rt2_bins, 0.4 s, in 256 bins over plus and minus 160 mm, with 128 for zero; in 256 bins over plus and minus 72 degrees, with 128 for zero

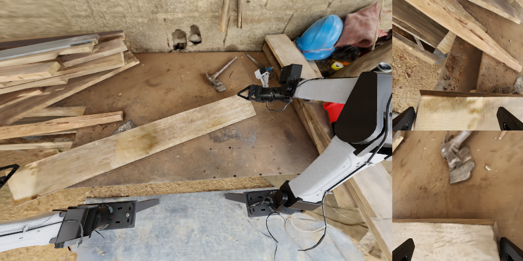R 471 -288 77, 51 62 -60, 30 -78 -55, 95. L 156 626 86, 80 -10 -59, 28 -81 52, 95. Camera 57 -3 563, 43 -5 -90, -7 -100 3

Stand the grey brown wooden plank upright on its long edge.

0 109 124 156 129 128 126 0 125 123 151 129 125 137 0
